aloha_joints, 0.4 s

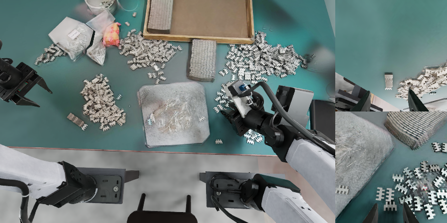R joints -10 68 16 -7 -32 -41, 242 -183 32, 53 45 -72, 64 -77 0, 30. L joints 33 108 79 -75 6 -24, 250 376 82, -13 -20 -97, 85 -52 -1, 46. Camera 64 -15 573, 29 3 -96, 3 -100 -3
[0.582, 1.881, 1.380, -1.302, 0.104, -0.425, 0.50, -0.175, 1.188, 0.275, -0.121, -0.557, -0.708, 0.33]

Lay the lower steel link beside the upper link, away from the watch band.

[0.582, 1.881, 1.382, -1.302, 0.104, -0.425, 0.50, -0.171, 1.180, 0.268, -0.117, -0.561, -0.704, 0.32]
